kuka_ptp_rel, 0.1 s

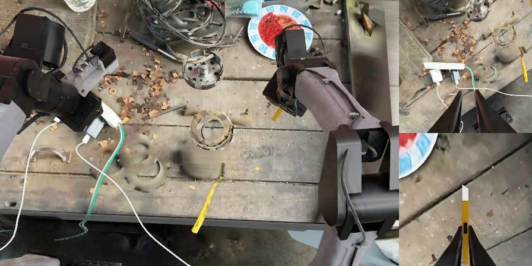R joints 9 118 84 -42 11 38, 437 -207 22, 26 -14 -96, -50 -86 -1, 11. L joints -5 85 82 -70 10 28, 312 200 190, 27 -19 -94, -56 -83 1, 24. Camera 48 -23 811, 35 2 -94, 7 -100 0

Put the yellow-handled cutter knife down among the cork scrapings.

R: PTP_REL {A1 0.04, A2 -0.02, A3 -0.19, A4 0.28, A5 0.12, A6 -0.10}
R: GRIP(0.0)
L: GRIP(24.0)
